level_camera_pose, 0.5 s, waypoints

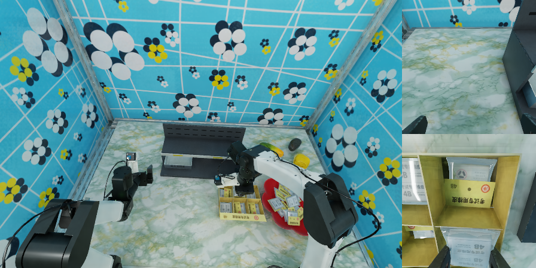R 185 739 359, 0 100 1, 3 -1 100, 37. L -244 715 448, 1 40 92, 100 -1 -1, 93. Camera 797, 2 74 67, 100 -3 0
R546685340500600501503499600037 L439679362501540592600499499093

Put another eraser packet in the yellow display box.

R546686340500600500503500600033
